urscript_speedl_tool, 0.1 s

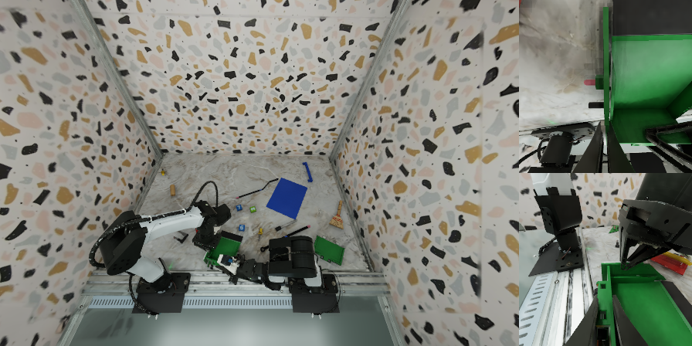R -137 823 194, -93 26 26, 27 0 96, 18. L -191 819 250, -7 97 -24, 96 0 -27, 7. Camera 872, 3 76 64, 100 -4 0

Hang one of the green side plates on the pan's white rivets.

speedl(in_tool([0.000, 0.000, 0.000, 0.00, 0.00, 0.00]), a=5) # right
rq_move(255) # right
speedl(in_tool([0.000, 0.000, 0.000, 0.00, 0.00, 0.00]), a=5) # left
rq_move(255) # left
